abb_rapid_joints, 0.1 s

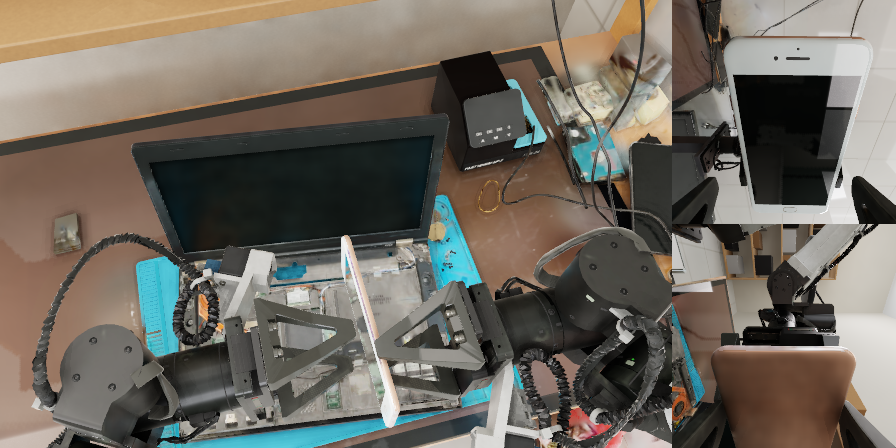R joints 32 79 37 41 -61 -90, 215 2 269, -6 100 -1, 1 1 100, 77. L joints -24 75 32 44 63 -91, 233 40 263, 5 -100 0, 1 0 100, 94. Camera 86 70 768, 47 -8 -88, -18 -98 0
T_ROB_R: MoveAbsJ [32.4,79.4,37.1,41.3,-60.9,-90.4], vmax, fine, tool0;
T_ROB_R: g_MoveTo 77.1;
T_ROB_L: MoveAbsJ [-24.3,75.1,31.9,43.5,62.7,-90.8], vmax, fine, tool0;
T_ROB_L: g_MoveTo 94.0;

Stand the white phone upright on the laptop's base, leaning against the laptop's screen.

T_ROB_R: g_MoveTo 35.6;
T_ROB_L: MoveAbsJ [-24.9,75.1,32.4,44.1,60.6,-91.2], vmax, fine, tool0;
